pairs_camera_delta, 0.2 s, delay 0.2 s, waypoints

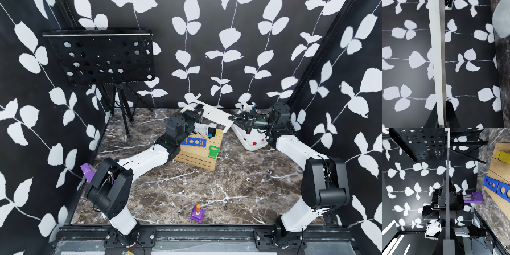R 169 -37 767, -98 -14 11, -1 66 75, 4. L 44 -69 797, 57 -62 54, 2 67 74, 5. Camera 871, 1 -63 -78

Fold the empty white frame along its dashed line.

R: position x=-1 y=-1 z=-1 rotation rx=+0.5 ry=-0.6 rz=-0.4 grip=-4 | L: position x=+0 y=+3 z=+5 rotation rx=-7.5 ry=+8.3 rz=-6.7 grip=-5
